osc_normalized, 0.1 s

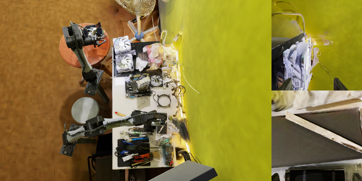R 522 44 18, 54 7 -84, 13 -99 0, 91. L -10 539 103, 85 52 -7, 5 4 100, 53. Camera 437 -119 1255, -9 28 -96, 96 29 0

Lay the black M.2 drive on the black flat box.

[0.000, -0.004, -0.004, 0.000, 0.000, 0.000, -0.98, 0.000, 0.000, 0.000, 0.000, 0.000, 0.000, -0.17]
